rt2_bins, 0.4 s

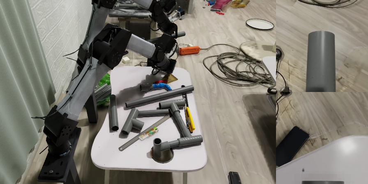R 387 297 22, 31 62 -72, 89 -45 0, 34. L 427 503 101, 54 33 -77, 50 -86 -1, 27. Camera 275 -654 653, -3 77 -64, 100 4 0

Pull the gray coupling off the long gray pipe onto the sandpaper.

0 128 128 128 129 127 129 103 98 108 131 126 130 81 255
